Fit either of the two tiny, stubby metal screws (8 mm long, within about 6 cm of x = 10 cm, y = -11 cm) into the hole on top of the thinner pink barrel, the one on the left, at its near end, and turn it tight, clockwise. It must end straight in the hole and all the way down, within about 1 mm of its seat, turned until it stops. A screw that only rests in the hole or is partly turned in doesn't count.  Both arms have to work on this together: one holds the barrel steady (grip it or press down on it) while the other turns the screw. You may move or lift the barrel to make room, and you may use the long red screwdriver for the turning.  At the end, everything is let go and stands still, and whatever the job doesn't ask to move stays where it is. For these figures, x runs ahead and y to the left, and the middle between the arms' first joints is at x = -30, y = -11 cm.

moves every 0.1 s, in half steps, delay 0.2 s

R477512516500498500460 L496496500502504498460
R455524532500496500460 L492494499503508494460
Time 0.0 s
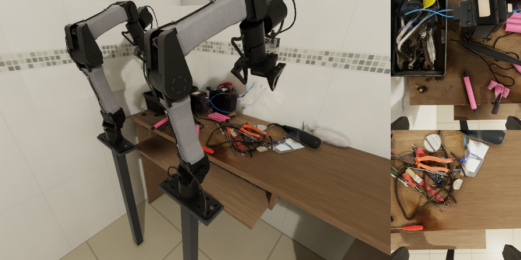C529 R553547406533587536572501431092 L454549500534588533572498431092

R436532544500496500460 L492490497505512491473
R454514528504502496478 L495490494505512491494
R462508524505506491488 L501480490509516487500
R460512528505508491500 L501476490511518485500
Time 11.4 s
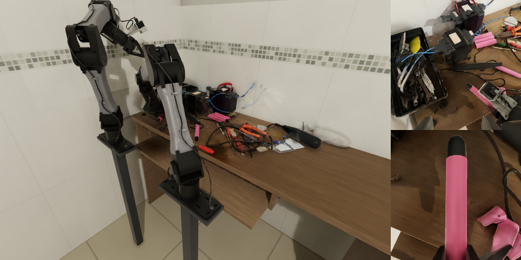C529 R463609474518589543596494473019 L443539499571565528537499407047

R499446510509436515490 L509520487502506496500
R493444515514434517490 L518540474503514490500
R491444515514432517490 L527558461503520484500
R491444513514432517490 L533554463510526479500
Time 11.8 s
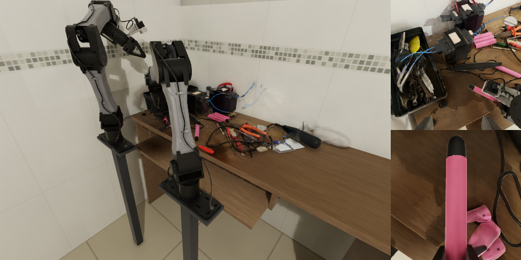C529 R468609472509591540600493495019 L443541498571565527537498407047

R491442513516430517490 L537546467516528476500
R489442511516430517490 L537544468518528474500
R489442509516430517490 L539544466518530472500
R489440509516430517490 L541544464518530472500
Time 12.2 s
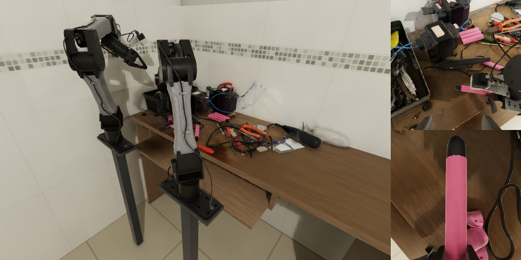C529 R473610471494592538597495525019 L445553491578560518528493404047

R490442505514428517490 L543544464518532472500
R492442501514428517490 L541546464518530472500
R492442499512428517490 L539546464518530472500
R490442499512428517490 L537548465516530472500
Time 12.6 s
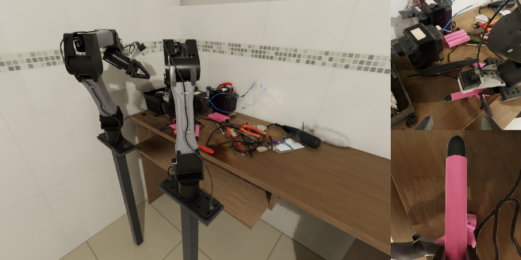C529 R476609471482592535586497552019 L450563485584553509516492402047

R490448499510428517490 L533550469516532474500
R491460493506430518490 L532554473514534477500
R493472487499430516490 L526558480510534481500
R492474483497430516490 L523562484509534483500
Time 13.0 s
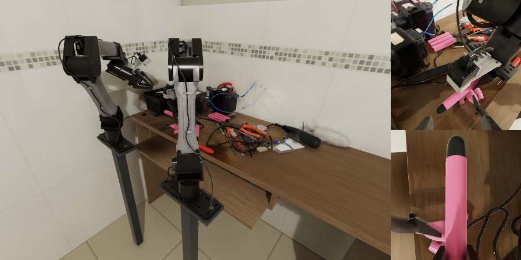C529 R480605472471591531567496574019 L454572480589546499501496400047

R492470483499430516490 L517564486509534487500
R494470478500430518490 L515564487509534489500
R488470477500448518490 L515566485507534489500
R480470478498466520490 L512568483505534491500
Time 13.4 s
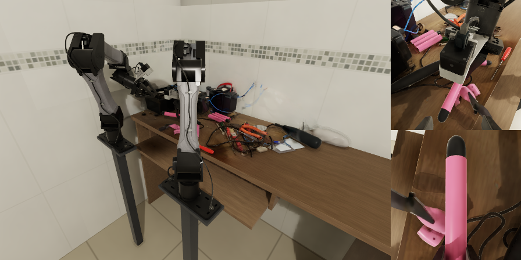C529 R483606473464591520542497591019 L455583479589544485485496401047

R472470480498480520490 L522566478505524493500
R471468489498488520490 L528560475506516495500
R473468494500492520490 L526544478504508496500
R473468494500494520490 L525536486
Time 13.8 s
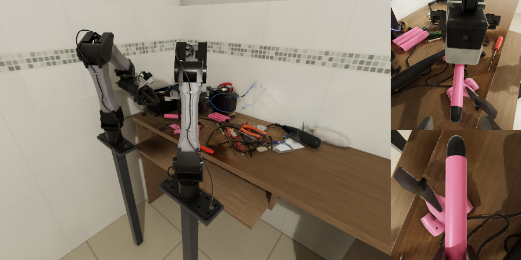C529 R484606470462592514530498595019 L458592478587543474471499404047

R478472496500496518490 L523528490
R482480496499498514490 L525526486494498497500
R488486497499500510490 L523518488495498494500
R492492499501500508490 L521512488495498494500
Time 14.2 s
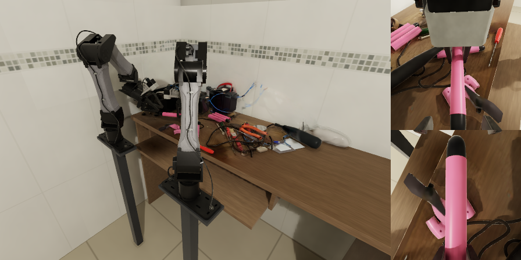C529 R482603470457589513528500596019 L461598477586544473470501405047

R496494500 L519508488495498494500
R500496502 L521506486495498494500
L521506484493498493500
L517504484493498493500
